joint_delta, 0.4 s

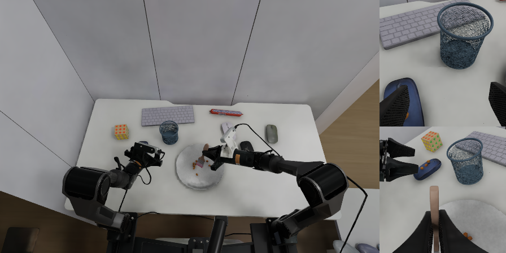R joints 27 93 -33 -60 -42 52, 267 -17 179, 32 84 -43, 81 -48 -34, 5. L joints -10 89 -11 9 -43 -4, 305 222 111, 78 -27 -56, -30 -95 3, 79. Camera -109 46 1029, 50 1 -86, 2 -100 0

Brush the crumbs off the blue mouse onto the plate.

R506479496515522576495 L509524536373507544501
